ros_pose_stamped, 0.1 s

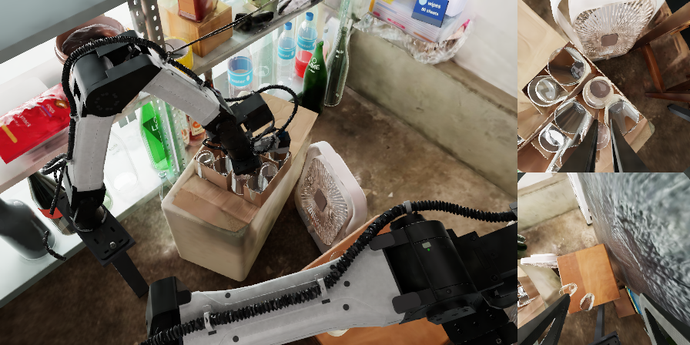R 286 -391 410, 50 -22 -83, -42 -91 -1, 94. L 372 106 93, 28 -17 -94, -51 -86 1, 17. Camera -32 -327 960, 39 40 -83, 72 -69 0
right_pose: {position: {x: 0.2861, y: -0.3910, z: 0.4100}, orientation: {x: 0.936, y: -0.205, z: 0.282, w: 0.057}}
right_gripper: {position: 0.0940}
left_pose: {position: {x: 0.3719, y: 0.1057, z: 0.0934}, orientation: {x: 0.951, y: -0.261, z: 0.159, w: 0.047}}
left_gripper: {position: 0.0174}

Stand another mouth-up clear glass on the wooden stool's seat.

right_pose: {position: {x: 0.2864, y: -0.3909, z: 0.4099}, orientation: {x: 0.936, y: -0.205, z: 0.282, w: 0.056}}
left_pose: {position: {x: 0.3715, y: 0.1051, z: 0.0893}, orientation: {x: 0.952, y: -0.258, z: 0.157, w: 0.044}}
left_gripper: {position: 0.0179}
